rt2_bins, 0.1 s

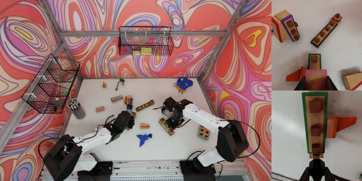R 220 -179 89, -2 -3 -100, 54 -84 1, 24. L 291 96 104, 73 -34 -60, -41 -91 3, 31. Camera -116 69 891, 63 -1 -78, -1 -100 0

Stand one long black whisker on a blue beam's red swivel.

0 128 128 128 128 128 128 255 128 128 128 128 128 128 255
